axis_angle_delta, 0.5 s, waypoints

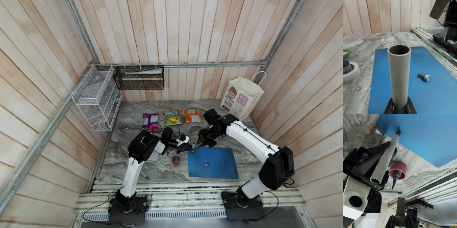R 253 -92 184, -5 49 -87, -88 -44 -19, 13. L 292 -69 70, -26 -96 -10, -96 26 2, 13. Camera -117 61 905, 64 -1 -76, -3 -100 -2

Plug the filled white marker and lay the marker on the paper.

right position: 3.7 0.9 1.6; rotation: 0.49 0.59 -0.64 23.1; gripper: 0.0
left gripper: 0.0
